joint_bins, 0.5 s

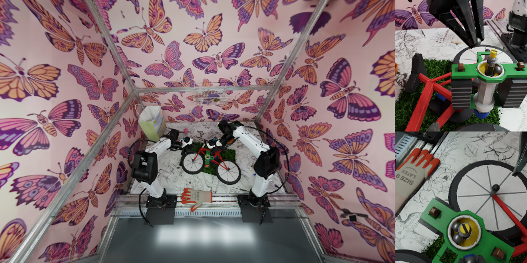R joints 28 108 101 -83 -46 -89, 255 -37 218, -33 64 -69, 89 46 1, 9. L joints -12 100 68 -48 75 78, 285 79 199, -14 -96 -25, -99 15 0, 41. Camera -116 49 883, 64 1 -77, 0 -100 -2

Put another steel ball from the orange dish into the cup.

132 125 114 142 128 134 13 128 128 128 128 128 128 109
